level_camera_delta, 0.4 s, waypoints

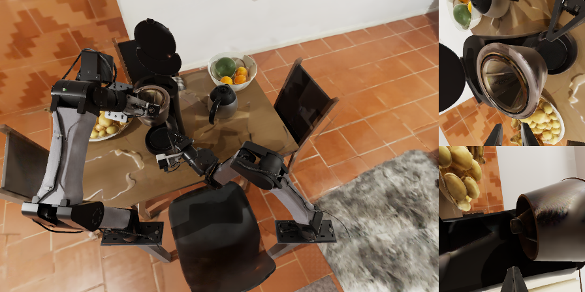R -170 729 507, -69 -23 69, 19 -97 -13, 0. L -249 547 489, 16 78 60, -22 62 -75, 21. Camera 885, 1 85 53, 100 -2 0

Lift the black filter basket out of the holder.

R489499515510501502501 L499509498496501499501
